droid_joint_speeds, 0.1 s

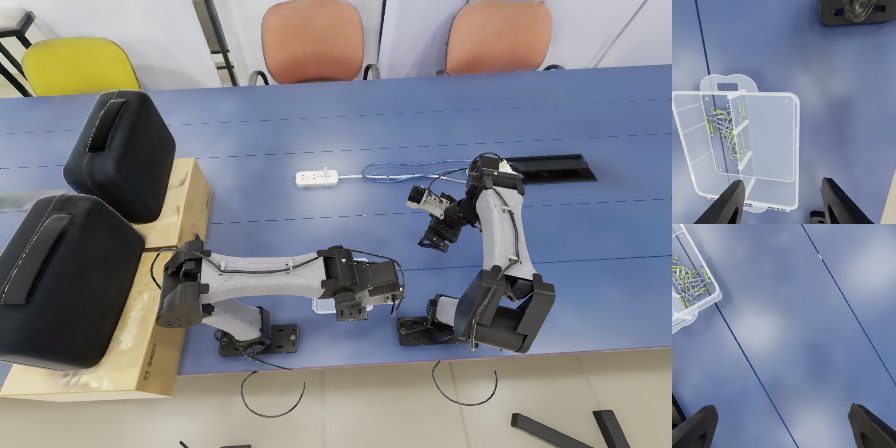R joints -17 68 61 -75 -25 -76, 217 -219 160, 24 38 -89, 86 -50 2, 92. L joints -84 78 60 -63 -8 8, 56 -16 110, 17 -13 -98, -99 1 -17, 55. Camera -182 19 835, 54 0 -84, -5 -100 -3

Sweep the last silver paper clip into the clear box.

done
